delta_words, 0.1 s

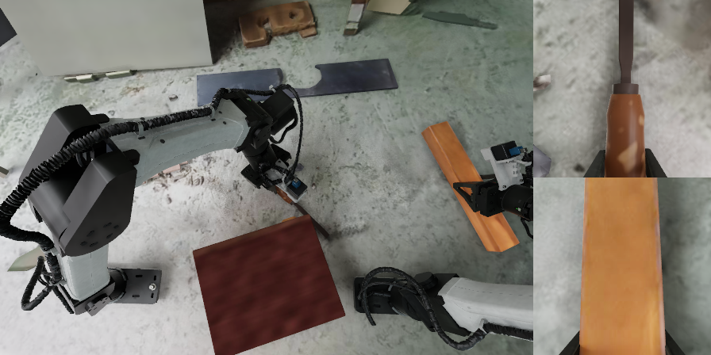R 473 573 144, -18 82 54, 95 1 31, 49. L 19 580 140, 34 87 -36, -71 -2 -70, 28. Camera 597, -1 96 27, 100 1 0

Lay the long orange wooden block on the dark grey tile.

R up 8 close 42 L up 9 tipaway 0 close 28
